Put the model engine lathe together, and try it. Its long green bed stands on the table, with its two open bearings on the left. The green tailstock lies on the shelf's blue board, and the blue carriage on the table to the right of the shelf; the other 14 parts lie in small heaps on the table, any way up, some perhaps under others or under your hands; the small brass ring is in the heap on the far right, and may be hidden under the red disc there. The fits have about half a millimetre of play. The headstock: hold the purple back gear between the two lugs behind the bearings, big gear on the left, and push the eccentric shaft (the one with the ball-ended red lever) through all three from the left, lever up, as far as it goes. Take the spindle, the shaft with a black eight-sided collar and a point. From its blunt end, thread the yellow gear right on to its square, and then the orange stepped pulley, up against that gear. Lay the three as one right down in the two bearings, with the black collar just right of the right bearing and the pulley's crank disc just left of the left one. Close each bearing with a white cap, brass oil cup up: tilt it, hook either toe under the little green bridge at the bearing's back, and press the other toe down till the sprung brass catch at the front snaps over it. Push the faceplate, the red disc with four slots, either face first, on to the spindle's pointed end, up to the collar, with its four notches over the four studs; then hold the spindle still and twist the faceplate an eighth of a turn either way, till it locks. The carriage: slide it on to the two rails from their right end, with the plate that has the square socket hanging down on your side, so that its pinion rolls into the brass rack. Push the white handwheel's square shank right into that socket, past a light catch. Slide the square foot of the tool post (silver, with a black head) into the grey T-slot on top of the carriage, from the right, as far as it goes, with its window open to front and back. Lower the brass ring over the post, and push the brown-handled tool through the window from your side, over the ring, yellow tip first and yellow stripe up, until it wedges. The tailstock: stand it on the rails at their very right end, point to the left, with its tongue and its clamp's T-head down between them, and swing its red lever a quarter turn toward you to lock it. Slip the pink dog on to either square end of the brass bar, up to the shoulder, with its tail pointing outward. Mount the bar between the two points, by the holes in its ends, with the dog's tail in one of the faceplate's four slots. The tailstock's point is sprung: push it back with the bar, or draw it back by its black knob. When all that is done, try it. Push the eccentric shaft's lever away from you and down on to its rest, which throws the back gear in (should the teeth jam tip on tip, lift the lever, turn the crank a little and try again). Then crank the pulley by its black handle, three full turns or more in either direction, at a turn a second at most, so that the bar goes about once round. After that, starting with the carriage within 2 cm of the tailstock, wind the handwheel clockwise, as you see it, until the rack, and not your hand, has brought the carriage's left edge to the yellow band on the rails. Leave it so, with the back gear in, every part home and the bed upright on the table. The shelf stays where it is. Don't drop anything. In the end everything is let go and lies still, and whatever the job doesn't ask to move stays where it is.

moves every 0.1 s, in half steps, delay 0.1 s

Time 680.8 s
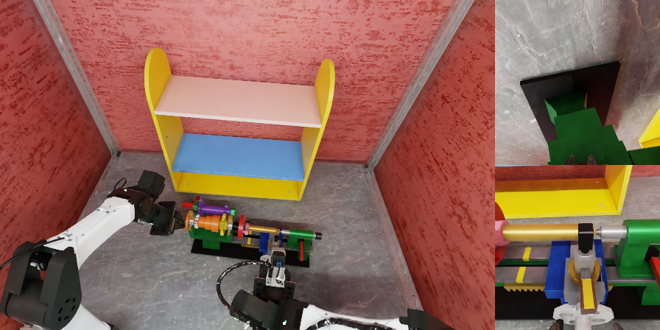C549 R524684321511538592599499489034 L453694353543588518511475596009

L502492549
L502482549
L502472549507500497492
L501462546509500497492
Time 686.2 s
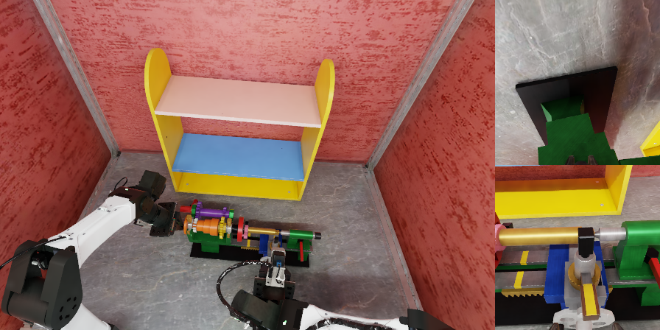C549 R524684321511538592599499489034 L452694351541590517509478597009

L511492553509508494492
L509488549508506495492
L511484550510506495492
L511478550513506494492
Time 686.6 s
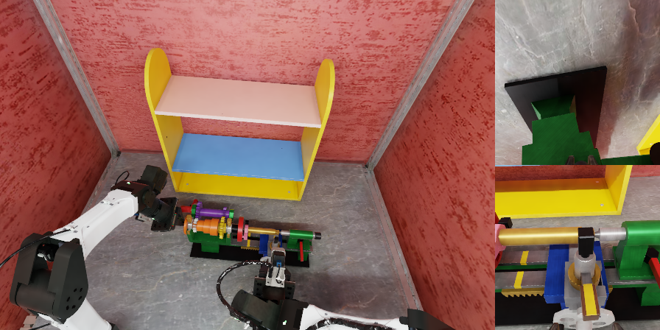C549 R524684321511538592599499489034 L452693354541590515509480598009

L510474547513506494492
L510468544513506494492
L509466541513506494492
L509464534513506494492
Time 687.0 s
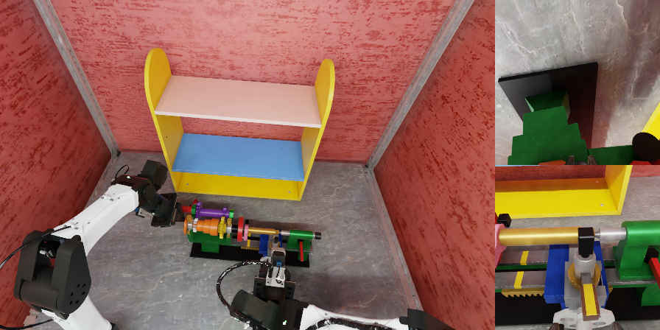C549 R524684321511538592599499489034 L453690356541590515509479597009

L508464529513506494492
L508466522512506493492
L506464516512506493492
L506462509513506494492
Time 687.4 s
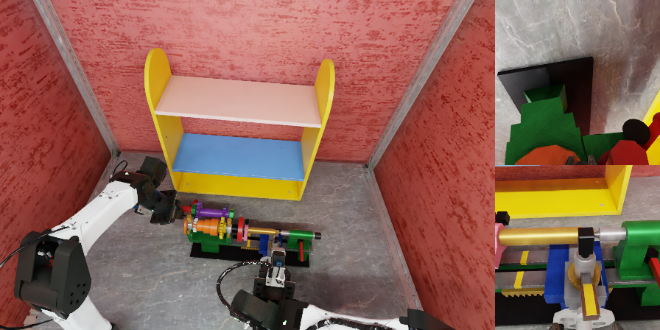C549 R524684321511538592599499489034 L453687356541590515509480597009

L506460502513506494492
L504460493512506493492
L504466486512506493492
L504478483509506494492
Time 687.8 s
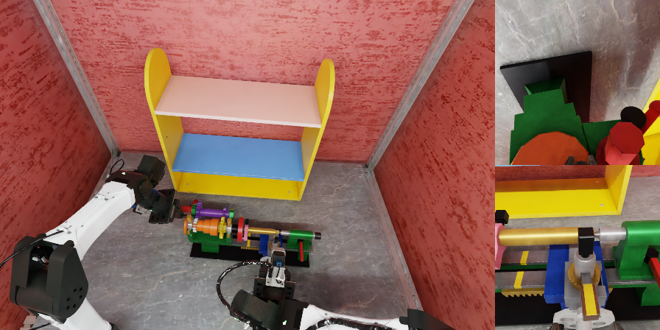C549 R524684321511538592599499489034 L452684355541590517509478597009

L503486481508506495492
L501496479508506495492
L501504479507506497492
L502512478504506498492
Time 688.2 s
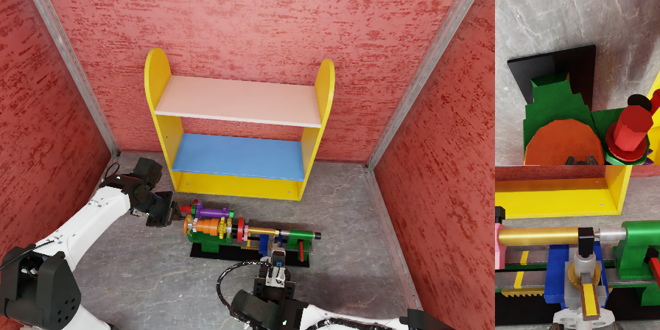C549 R524684321511538592599499489034 L452682352542588520508474596009

L501520477501506498492
L502528478498506499492
L501536477496506500492
L502544478493506500492
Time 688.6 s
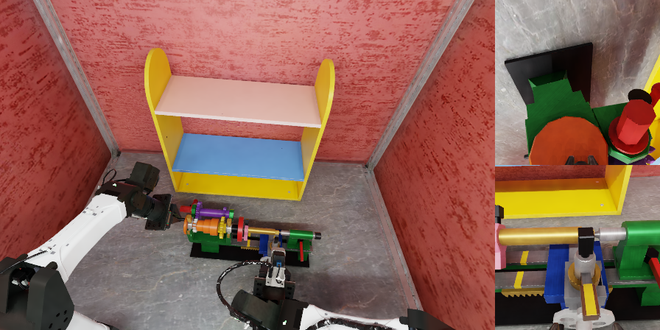C549 R524684321511538592599499489034 L452682351543587525508469595009

L502554478490506501492
L501562479487506501492
L502570482484506502492
L502576482482506503492
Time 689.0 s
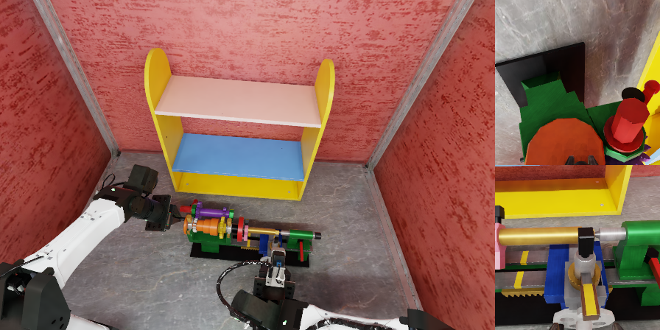C549 R524684321511538592599499489034 L452682353544585530508463593009

L501578479477506502492
L500578474475506503492
L501576469472506503492
L500568467472506503492
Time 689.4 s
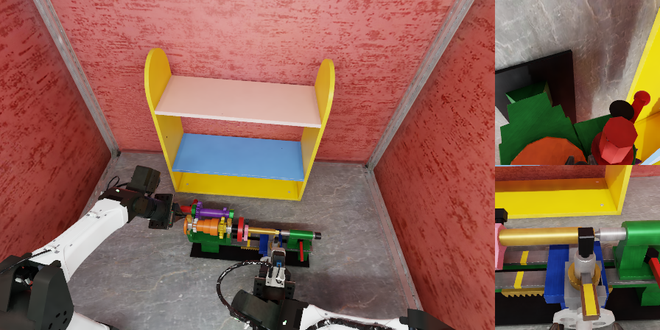C549 R524684321511538592599499489034 L453686357544584532507461592009

L500562467473506502492
L498550466476506501492
L498540466478506500492
L501530469481506500492
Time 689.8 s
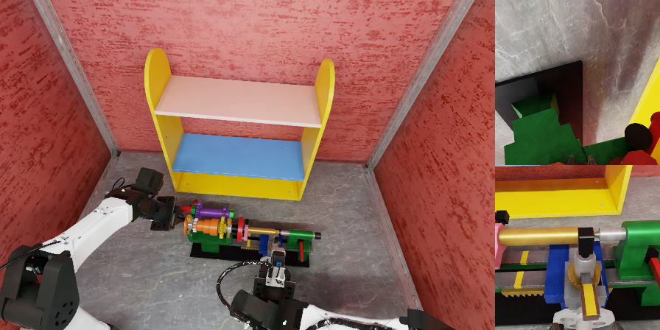C549 R524684321511538592599499489034 L452691356543586527508466594009

L499526471484506499492
L499524471484506499492
L501522472484506499492
L500520474487506499492
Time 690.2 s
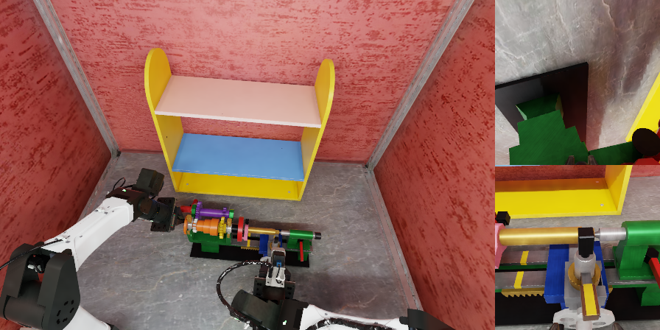C549 R524684321511538592599499489034 L452692355543587525508469595009

L502512482492506497492
hold
L502498508506504499492
L502498508506504499492
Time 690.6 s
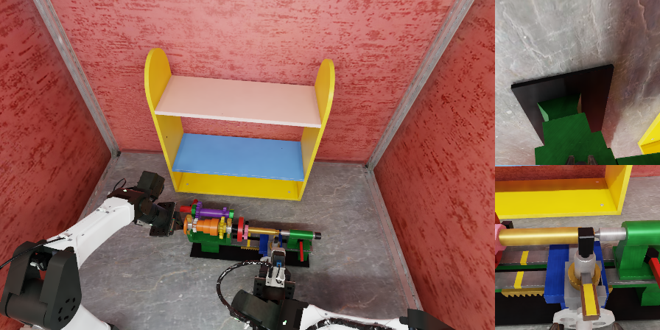C549 R524684321511538592599499489034 L452694351543588518509476597009

L502498508506504499492
L503500507504504500492
L503500507
L502500508
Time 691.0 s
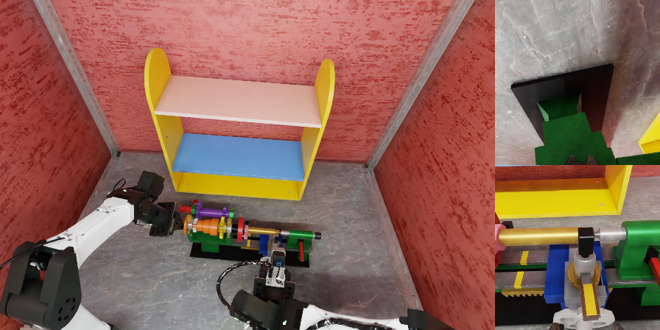C549 R524684321511538592599499489034 L452694351544588518509476596009

L502498508
L502498508
L500500507
L502502516
L504502524
L504502531
L504500538
L505496541
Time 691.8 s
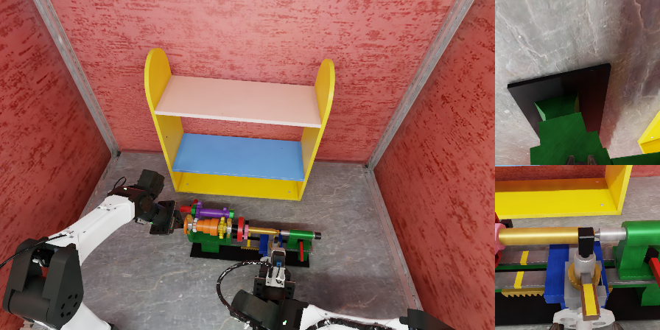C549 R524684321511538592599499489034 L452694352544588516510478597009

L505494548509500501492
L506486554513500501492
L507480559516500501492
L506472561519500500492
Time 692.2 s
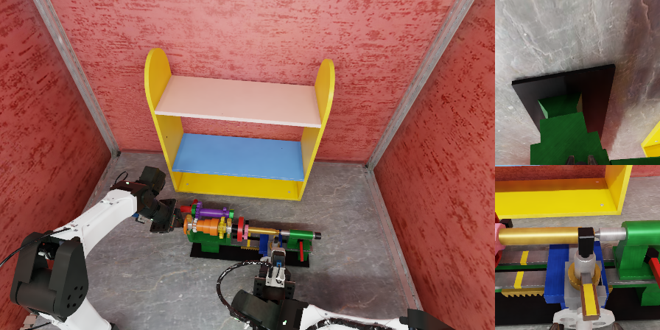C549 R524684321511538592599499489034 L452694353544589512510482598009

L507466559519500500492
L505458558522500500492
L507452556524500499492
L505446548524500499492
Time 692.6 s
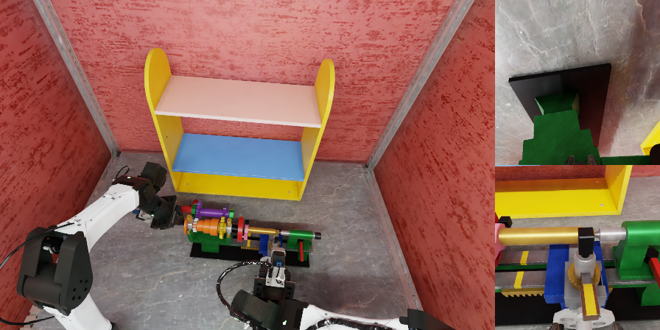C549 R524684321511538592599499489034 L453693354543590510510485598009

L505440544524500499492
L504438534523500498492
L504438524520500499492
L503438514520500499492
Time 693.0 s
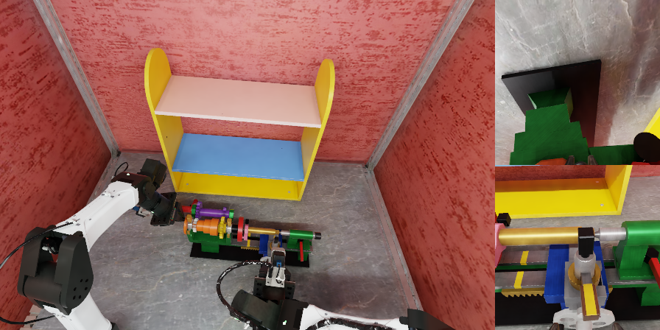C549 R524684321511538592599499489034 L453690356543590512510482598009

L503436507520500499492
L502436497518500497492
L501436487517500499492
L501446477513500499492
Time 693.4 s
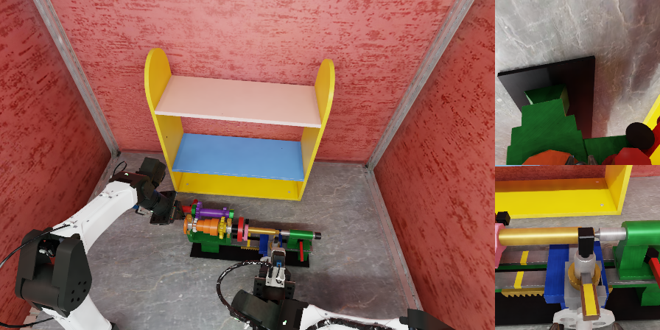C549 R524684321511538592599499489034 L453687356543589515511478597009

L500460467510500499492
L498476463
L498486458
L499496457
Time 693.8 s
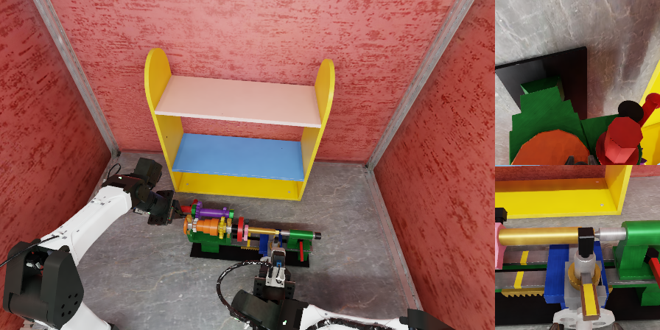C549 R524684321511538592599499489034 L453684355545587522510471595009

L499504454
L498514451491500503492
L497522448486500503492
L497532448483500504492
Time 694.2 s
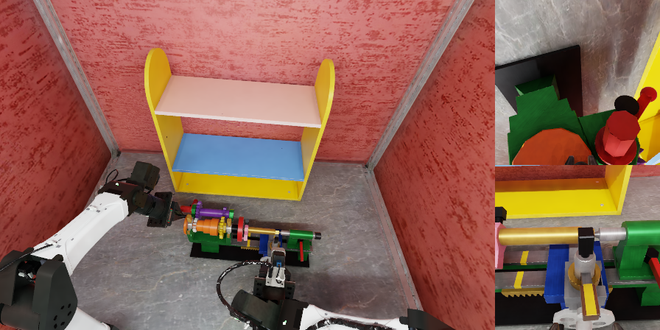C549 R524684321511538592599499489034 L453684355546585527510465593009

L499540447481500504492
L497548448478500505492
L497552448475500505492
L498554451472500506492
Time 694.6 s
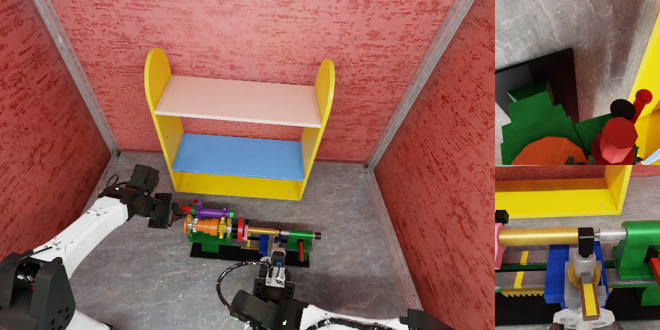C549 R524684321511538592599499489034 L453686356546583531510461592009

L497556453471500505492
L497558460471500505492
L497552465472498506492
L498534466476498504492
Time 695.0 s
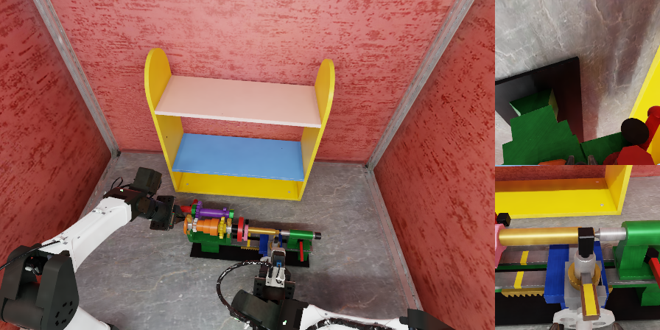C549 R524684321511538592599499489034 L453692355545586525510467594009

L499520480483498504492
L500514493489498502492
L501512498491498503492
L501510506492498505492
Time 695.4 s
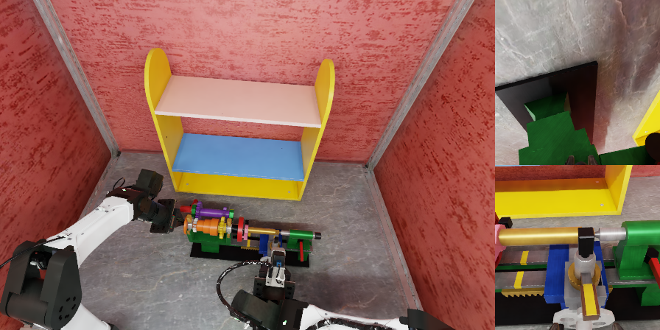C549 R524684321511538592599499489034 L452693354545587521510471595009

L502510511493498503492
L502510511
L501508513
L503508514
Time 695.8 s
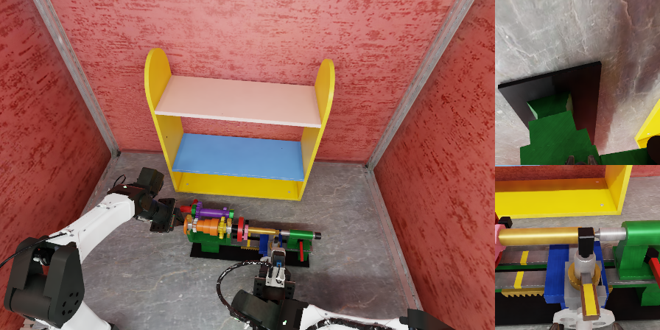C549 R524684321511538592599499489034 L452693354545587519510474596009

L503508514
L502506516
L502508516
L503506514
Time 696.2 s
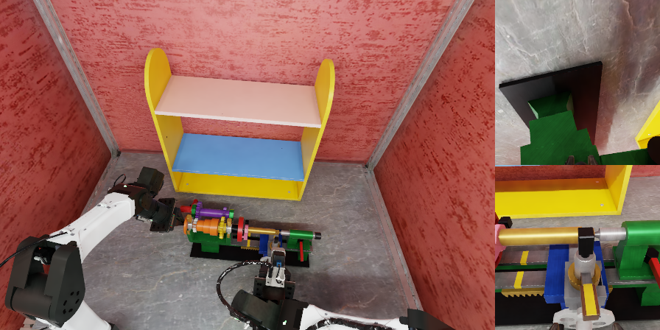C549 R524684321511538592599499489034 L452693354545587518510475596009

L503506514
L502508516
L502508516
L503506514
L503506514
L502508516
L502508516
L502506516
L503508514
L502504508
L502502504502500501492
L503500499500500500492
L503500499500500500531
L503500499500500500531
L503500499498496499523
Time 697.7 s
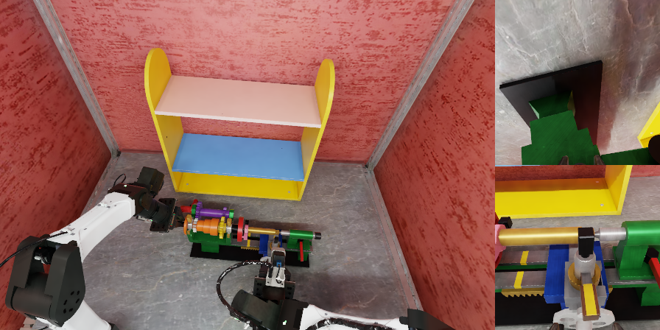C549 R524684321511538592599499489034 L453693354546587517514474596028

L499498502496490500500
L499496502496488500500
L498496503496488500500
L498496503497490501500
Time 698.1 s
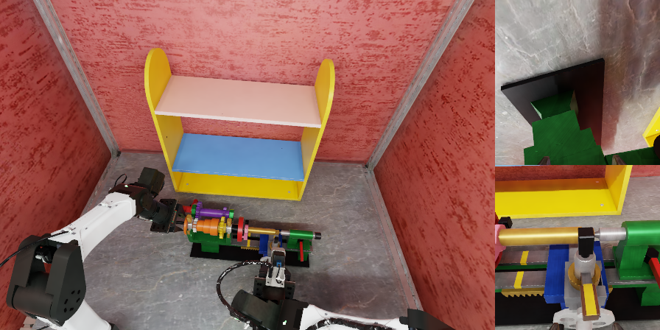C549 R524684321511538592599499489034 L453694353546587517515474595039

L496496502497492501500
L496496502500494500500
L496496502
L496496502
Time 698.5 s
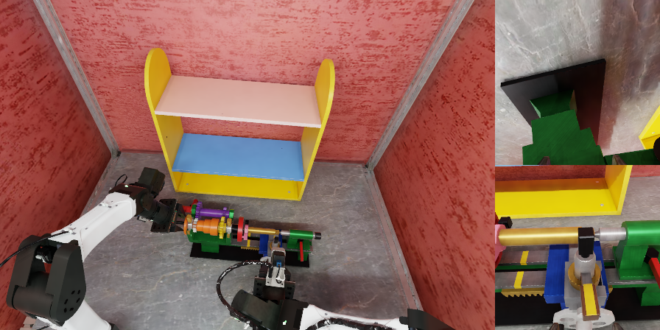C549 R524684321511538592599499489034 L453694353546587517512476596039

L496496502
L498496503
L498496503
L499496502
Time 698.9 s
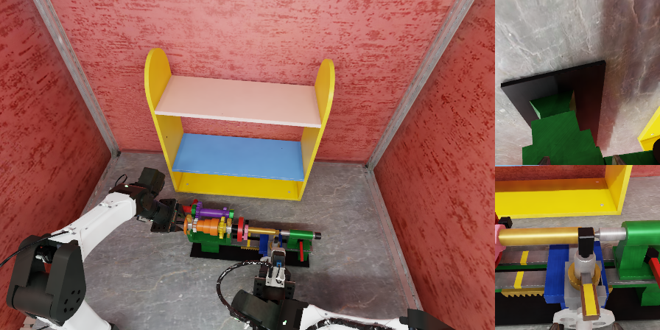C549 R524684321511538592599499489034 L453694353545587517511475596039

L499496502
L499496502
L499496502
hold
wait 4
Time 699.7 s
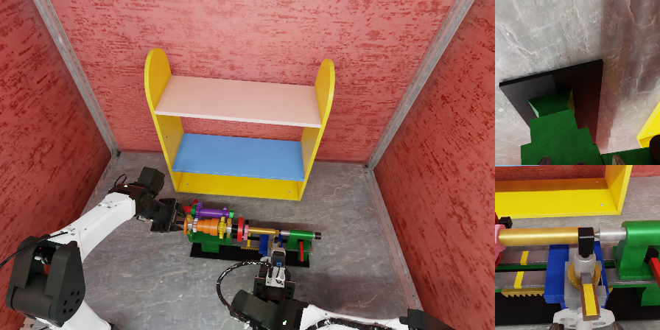C549 R524684321511538592599499489034 L453693354545587518511475596039

hold
L500502500499500502461
L500502500499500502461
L500502500499500502484
L500500500500500500492
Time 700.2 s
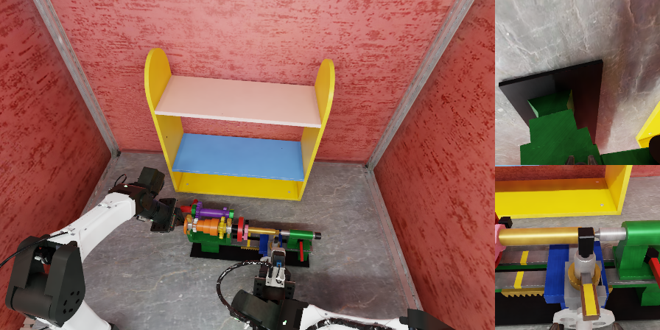C549 R524684321511538592599499489034 L453693354545587518511475596009

L500502500500502500492
L500502500500502500492
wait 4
L501498503
L500496507
L501492510
L501488513
L502480516
L503476518
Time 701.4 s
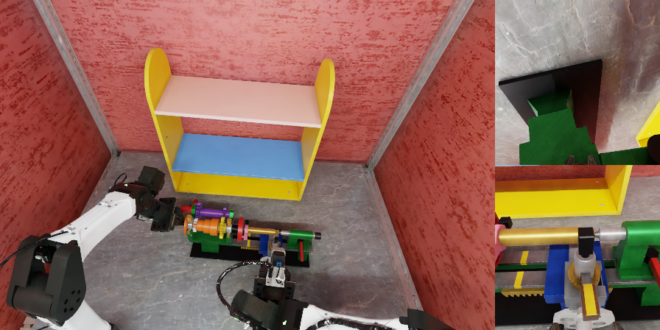C549 R524684321511538592599499489034 L453693354545588517511476596009

L504468517
L503464514
L501462506
L500464496
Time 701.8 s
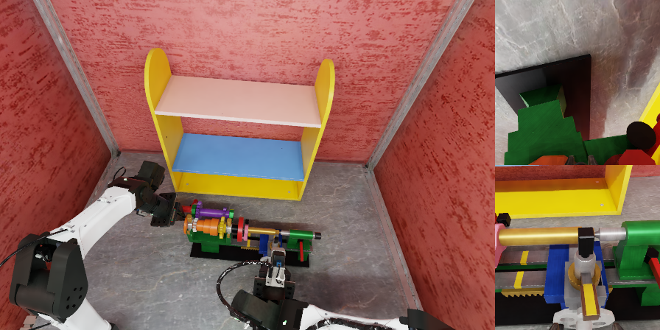C549 R524684321511538592599499489034 L453688356545587518511475596009

L500466488
L500464481
L501464472
L499462464
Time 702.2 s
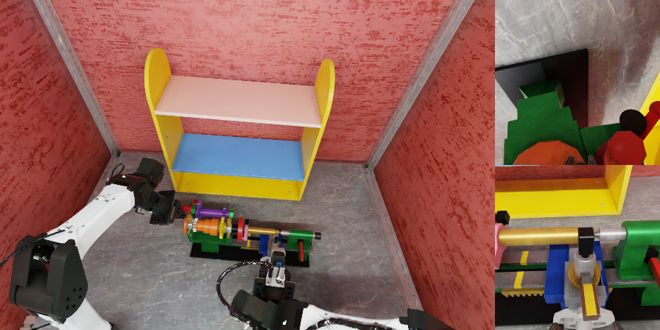C549 R524684321511538592599499489034 L453686356545587518511474596009

L497470460
L495482456
L495494456
L496502455
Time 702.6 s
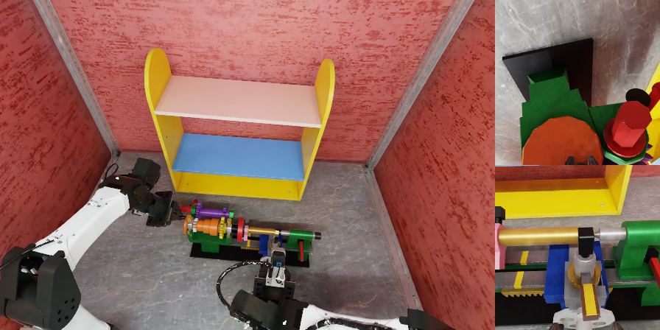C549 R524684321511538592599499489034 L453682351546587519510474596009

L496510457
L496516462
L497524467
L496530469
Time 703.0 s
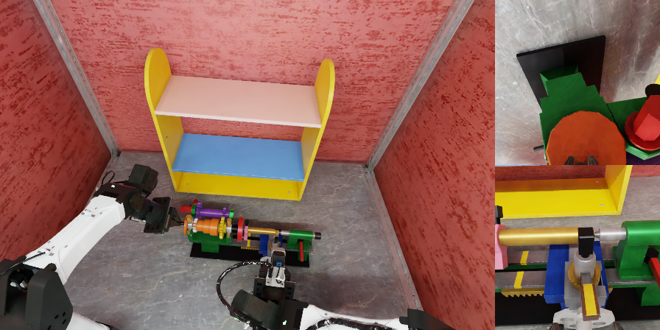C549 R524684321511538592599499489034 L452683347547586520510473596009

L497536475
L499540480
L498542492
L498542499
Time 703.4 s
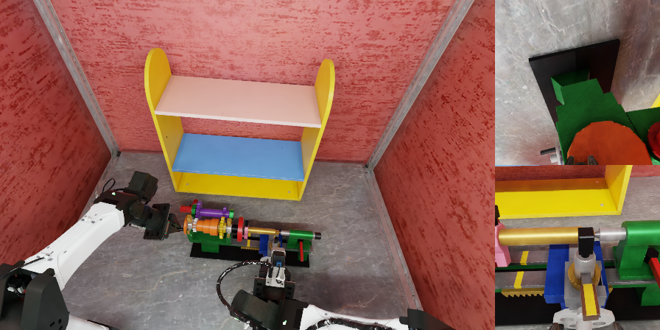C549 R524684321511538592599499489034 L452687344547587518510474596009

L499538509
L499540516
L499540523
L499536531
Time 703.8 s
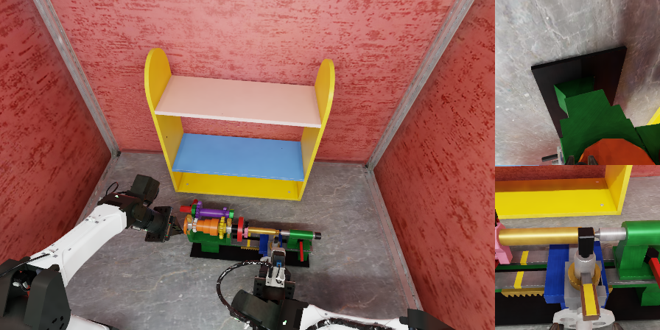C549 R524684321511538592599499489034 L452691345546587517510476596009

L502526534
L502516537
L503506535
L503502533
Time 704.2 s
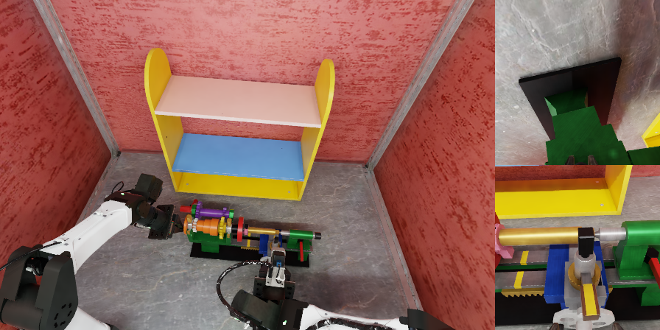C549 R524684321511538592599499489034 L453694350546587517510475596009

L502498530
L502492530
L503484533
L502486527
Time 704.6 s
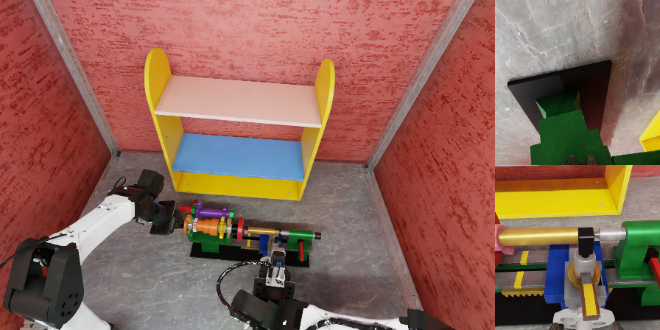C549 R524684321511538592599499489034 L453694353545588516511477597009

L501490520
L501494513
L501494513
L501494513
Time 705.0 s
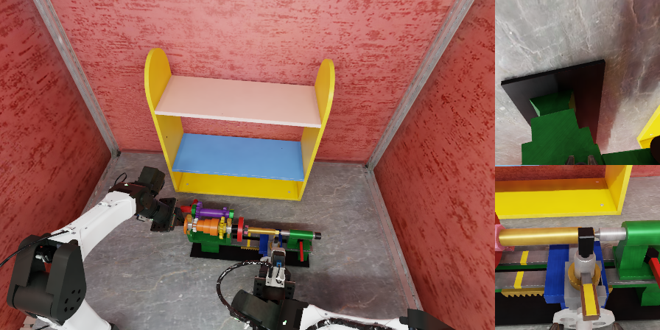C549 R524684321511538592599499489034 L453693354545588516511476597009

L501494513
L501494513
L501494513
L501496510
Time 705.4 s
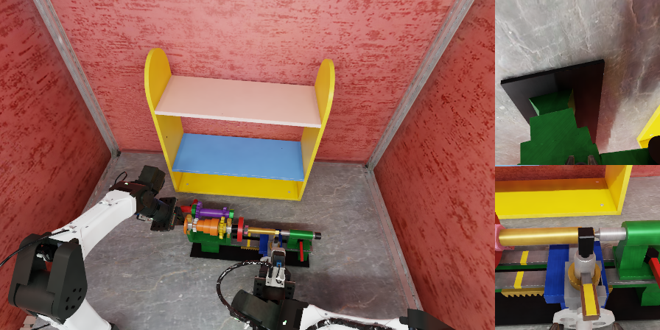C549 R524684321511538592599499489034 L453693354545588516511477597009

L500498507
L501500506
L501498506
L501498506
L501500506
L501500506
L501500506
L501500506
L501500506
L500500504
L500500504
L501490510
L500482514
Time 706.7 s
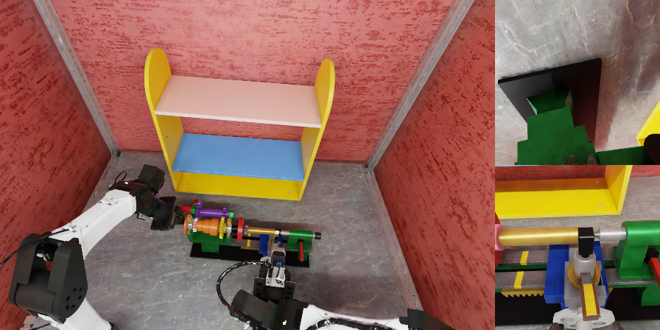C549 R524684321511538592599499489034 L453692354546587516511476597009

L500472514
L501462513
L500460504
L499460497
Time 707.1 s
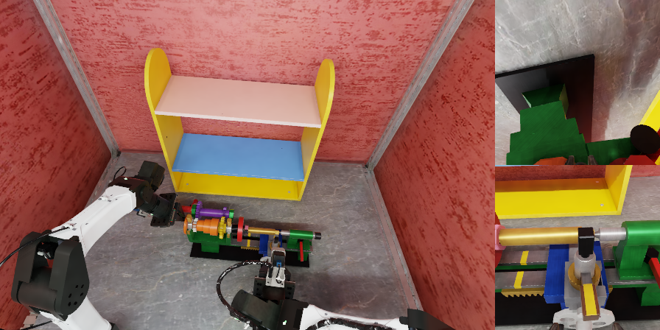C549 R524684321511538592599499489034 L453689356546587516511476597009

L500460488
L500458481
L499458471
L498456463
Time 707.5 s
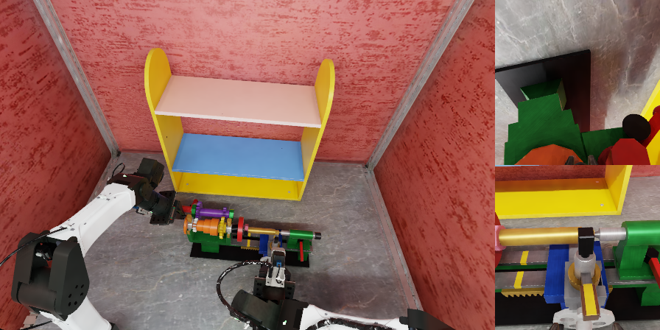C549 R524684321511538592599499489034 L453688356546587516511476596009

L496456455
L495462445
L494476439
L493490436
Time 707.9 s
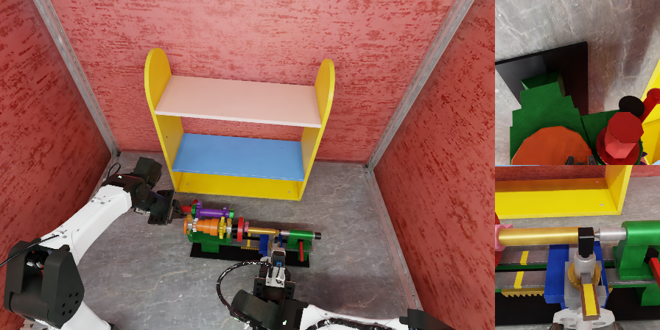C549 R524684321511538592599499489034 L453683354546586520511472595009

L493502436492498502492
L494512432489498502492
L492522431486498503492
L492532428483498504492
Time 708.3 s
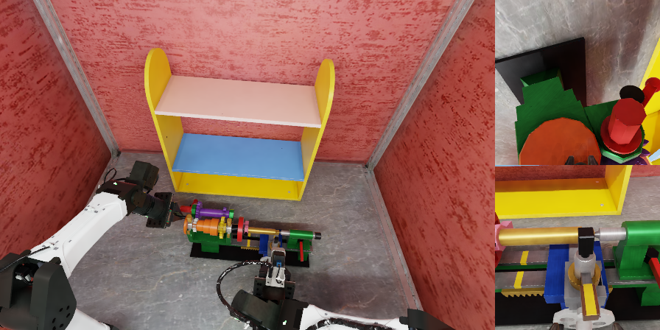C549 R524684321511538592599499489034 L453682353547584525511466593009

L493542429478498505492
L493552429475498505492
L494562432471498505492
L493572434468498506492
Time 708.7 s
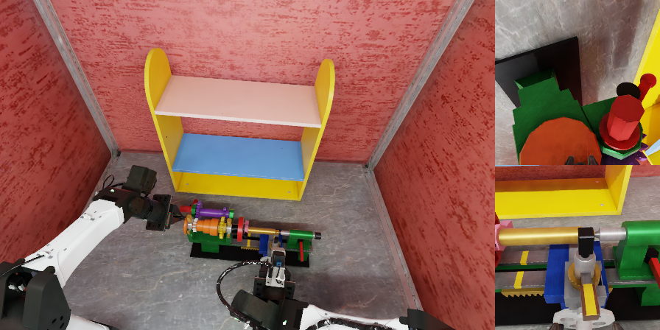C549 R524684321511538592599499489034 L453682353548582531511460591009

L493578441465498506492
L493584441462498507492
L492586445460496507492
L492584445457496508492
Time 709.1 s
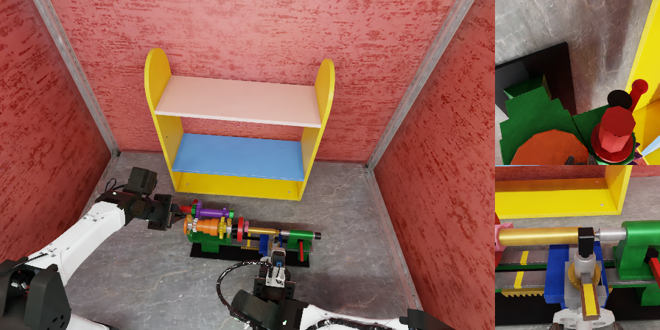C549 R524684321511538592599499489034 L453685356548581533511457590009

L491574447458496506492
L491560454461496506492
L492542464466496504492
L495528478471496505492
